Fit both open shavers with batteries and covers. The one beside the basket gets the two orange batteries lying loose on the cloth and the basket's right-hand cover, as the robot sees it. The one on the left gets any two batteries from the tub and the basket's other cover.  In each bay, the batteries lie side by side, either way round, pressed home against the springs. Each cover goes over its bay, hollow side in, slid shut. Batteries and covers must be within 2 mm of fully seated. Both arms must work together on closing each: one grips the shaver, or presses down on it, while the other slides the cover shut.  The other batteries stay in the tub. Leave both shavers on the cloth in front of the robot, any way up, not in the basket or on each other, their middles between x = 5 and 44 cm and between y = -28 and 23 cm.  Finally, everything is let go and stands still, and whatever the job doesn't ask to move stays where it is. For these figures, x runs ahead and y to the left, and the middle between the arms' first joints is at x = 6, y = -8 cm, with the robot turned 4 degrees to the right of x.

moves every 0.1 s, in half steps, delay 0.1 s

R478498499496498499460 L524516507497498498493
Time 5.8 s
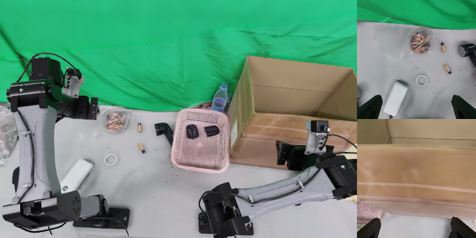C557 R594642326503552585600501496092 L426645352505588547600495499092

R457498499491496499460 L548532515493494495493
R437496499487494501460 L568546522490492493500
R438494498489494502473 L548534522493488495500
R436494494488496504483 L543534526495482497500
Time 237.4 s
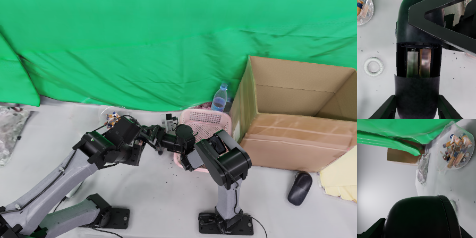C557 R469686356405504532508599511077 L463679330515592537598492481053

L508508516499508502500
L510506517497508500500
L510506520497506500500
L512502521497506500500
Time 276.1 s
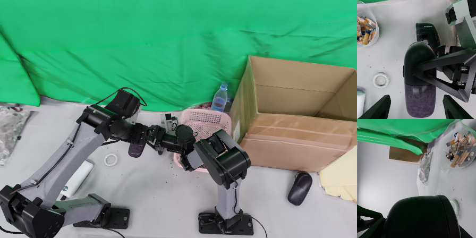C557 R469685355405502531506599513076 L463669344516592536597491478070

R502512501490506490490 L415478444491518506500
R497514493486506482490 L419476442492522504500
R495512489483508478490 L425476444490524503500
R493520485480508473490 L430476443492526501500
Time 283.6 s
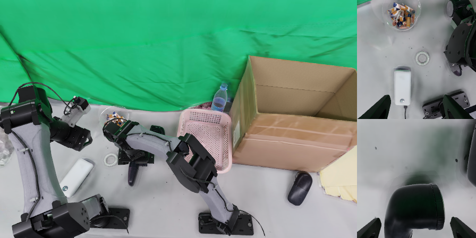C557 R466707336501599510600498504091 L424657334518593533592496462070

R543368464531500508500
R565378453540502506500
R576390456544504504500
R553428477533506502500
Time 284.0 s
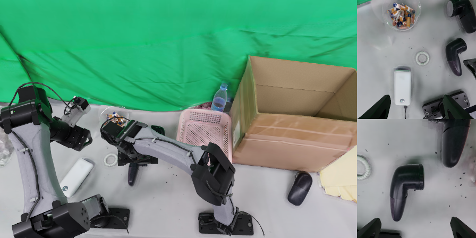C557 R472688329497597523600501506091 L424657334518593533592496462070

R530458496522506501500
R509484509512506501500
R504494505507504500500
R502494504
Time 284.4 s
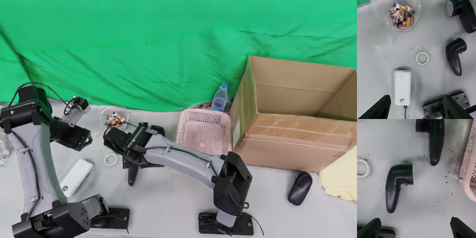C557 R477681327497594533600501506091 L424657334518593533592496462070

R500494503
R499494502
R498494499
R497494498
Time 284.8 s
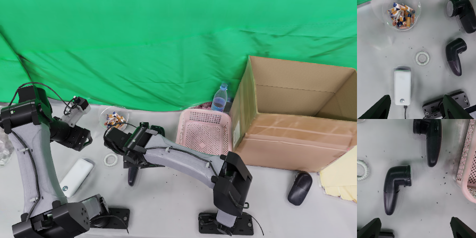C557 R478681328499594535600500504091 L424657334518593533592496462070

R496492499
R497492500
R496492502
R496494502
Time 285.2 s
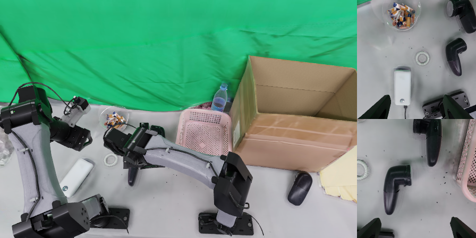C557 R478681328498594535600500504091 L424657334518593533592496462070

R496498502
R496498502
hold
hold
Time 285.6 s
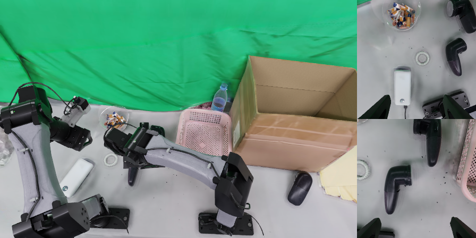C557 R478681327498594535600501504091 L424657334518593533592496462070

hold
hold
hold
hold
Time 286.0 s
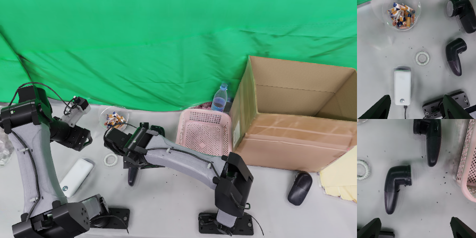C557 R478681327498594535600501504091 L424657334518593533592496462070

hold
hold
hold
hold
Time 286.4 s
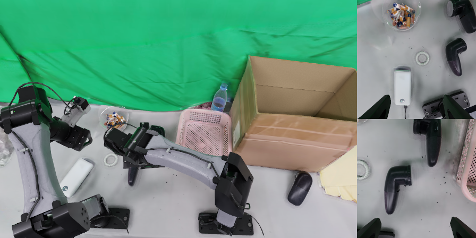C557 R478681327498594535600501504091 L424657334518593533592496462070

done
